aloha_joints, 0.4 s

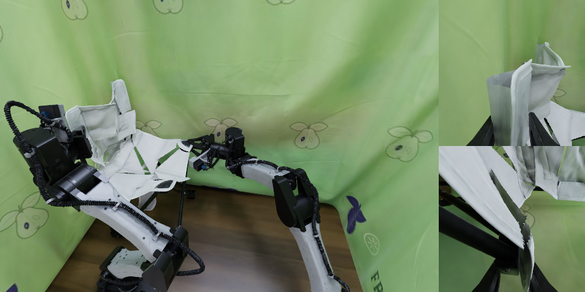R joints 41 132 108 25 -42 -92, 415 207 274, 12 99 1, -5 0 100, 29. L joints 78 39 69 -29 53 0, 167 439 465, 91 41 2, 41 -91 -1, 35. Camera -262 -47 799, 79 16 -60, 20 -98 0
[1.357, 0.682, 1.204, -0.498, 0.932, -0.008, 0.37, 0.712, 2.308, 1.894, 0.428, -0.742, -1.611, 0.31]

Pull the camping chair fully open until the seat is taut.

[1.599, 0.771, 1.191, -0.419, 1.186, -0.008, 0.32, 0.682, 2.303, 1.754, 0.534, -0.767, -1.658, 0.24]
